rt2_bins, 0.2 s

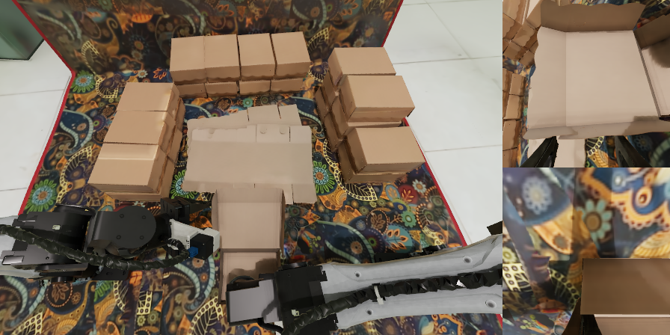R -50 -61 51, 0 -1 -100, -1 100 -1, 2. L 88 98 144, 39 -71 -58, -81 4 -59, 56. Camera -33 1 617, 45 1 -89, 1 -100 -1

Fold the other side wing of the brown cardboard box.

0 128 128 128 128 128 128 255 128 127 128 129 127 128 98
